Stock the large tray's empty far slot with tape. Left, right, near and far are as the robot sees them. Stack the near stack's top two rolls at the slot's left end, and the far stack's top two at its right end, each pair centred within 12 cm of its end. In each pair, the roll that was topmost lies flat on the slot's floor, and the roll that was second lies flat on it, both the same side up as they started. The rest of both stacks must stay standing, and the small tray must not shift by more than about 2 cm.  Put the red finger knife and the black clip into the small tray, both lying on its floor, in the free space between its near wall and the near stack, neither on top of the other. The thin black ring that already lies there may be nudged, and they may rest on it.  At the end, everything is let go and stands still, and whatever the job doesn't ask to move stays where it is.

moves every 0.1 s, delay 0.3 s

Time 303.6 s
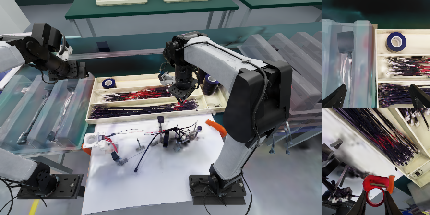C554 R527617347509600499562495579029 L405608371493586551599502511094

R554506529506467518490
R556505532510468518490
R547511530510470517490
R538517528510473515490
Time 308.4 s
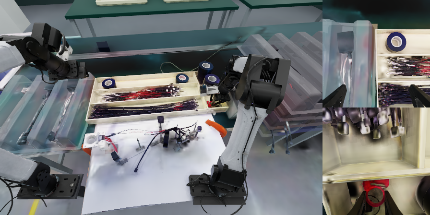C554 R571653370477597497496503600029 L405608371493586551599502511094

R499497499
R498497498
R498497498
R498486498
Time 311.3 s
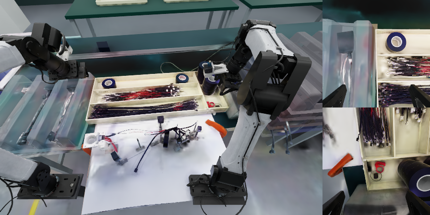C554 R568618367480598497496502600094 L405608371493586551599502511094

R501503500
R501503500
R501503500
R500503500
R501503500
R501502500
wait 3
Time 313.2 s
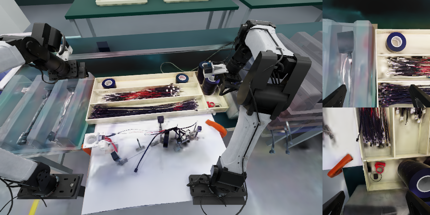C554 R567618367480598497496502600094 L405608371493586551599502511094

done
